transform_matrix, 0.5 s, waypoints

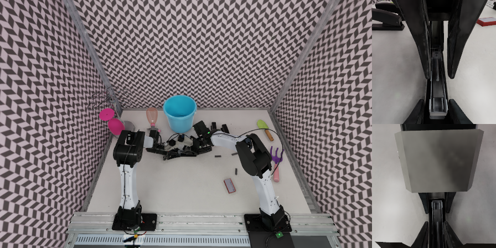R 363 80 49, -1 71 -71, 100 -2 -3, 21. L 365 115 12, -1 -92 -38, -100 0 2, 31. Camera -120 53 885, 64 2 -77, 1 -100 -2
right matrix: 0.035 0.999 -0.010 0.363 0.705 -0.017 0.709 0.080 0.708 -0.032 -0.705 0.049; gripper: 0.021
left matrix: 0.020 -1.000 -0.009 0.365 -0.382 0.001 -0.924 0.115 0.924 0.022 -0.382 0.012; gripper: 0.031

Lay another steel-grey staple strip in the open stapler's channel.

right matrix: 0.009 1.000 -0.025 0.341 0.716 0.010 0.698 0.046 0.698 -0.024 -0.716 0.095; gripper: 0.030
left matrix: 0.021 -1.000 -0.009 0.365 -0.382 0.000 -0.924 0.115 0.924 0.023 -0.382 0.012; gripper: 0.019
